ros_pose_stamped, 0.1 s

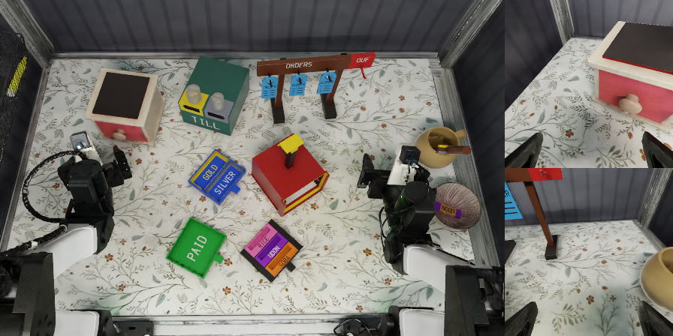R 369 -323 114, 95 -6 -30, -7 -100 -3, 91. L 392 356 99, 85 32 -42, 32 -95 -7, 91. Camera 1 2 928, 40 -1 -92, -1 -100 1
right_pose: {position: {x: 0.3690, y: -0.3229, z: 0.1136}, orientation: {x: 0.806, y: -0.036, z: 0.591, w: 0.011}}
right_gripper: {position: 0.0914}
left_pose: {position: {x: 0.3921, y: 0.3560, z: 0.0995}, orientation: {x: -0.833, y: -0.119, z: -0.528, w: 0.115}}
left_gripper: {position: 0.0914}

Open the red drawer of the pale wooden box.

left_pose: {position: {x: 0.3936, y: 0.3564, z: 0.1040}, orientation: {x: -0.835, y: -0.112, z: -0.527, w: 0.112}}
left_gripper: {position: 0.0548}
